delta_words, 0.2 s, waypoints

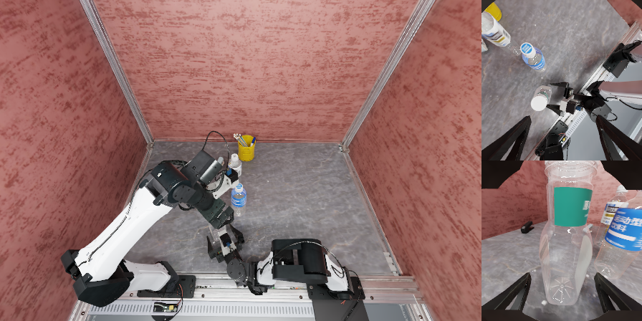R -69 800 291, -49 8 87, 87 -4 49, 90. L -53 578 282, 40 90 15, 64 -16 -75, 91. Camera 875, 1 77 64, 100 -2 0

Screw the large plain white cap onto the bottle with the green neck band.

R right 14 up 26 near 22 cw 1 tipleft 2 open 1 L left 2 down 4 away 2 ccw 1 close 1
